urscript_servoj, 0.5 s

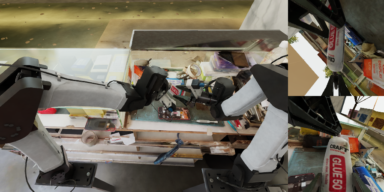R joints 6 109 29 69 -62 -28, 340 -126 117, 37 92 -9, 90 -33 29, 49. L joints -55 101 61 12 -26 113, 343 -54 170, 81 -39 -43, -5 69 -73, 9. Camera -72 1 573, 64 5 -77, 5 -100 -2
servoj([0.1050, 1.9095, 0.5047, 1.1971, -1.0803, -0.4834]) # right
rq_move(118) # right
servoj([-0.9630, 1.7693, 1.0669, 0.2025, -0.4593, 1.9711]) # left
rq_move(229) # left

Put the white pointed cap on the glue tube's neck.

rq_move(149) # right
servoj([-0.9646, 1.7709, 1.0783, 0.1967, -0.4751, 1.9618]) # left
rq_move(243) # left
